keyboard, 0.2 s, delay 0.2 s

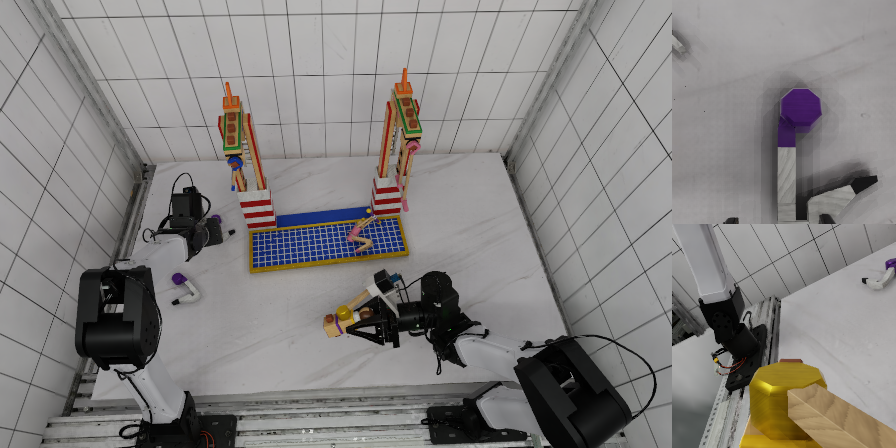R 33 785 276, -99 12 -8, -2 46 89, 31. L -338 872 556, -10 79 61, 98 -4 22, 33. Camera 933, 0 83 55, 100 0 0

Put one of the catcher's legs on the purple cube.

R> x31 L> a1 f10 w6
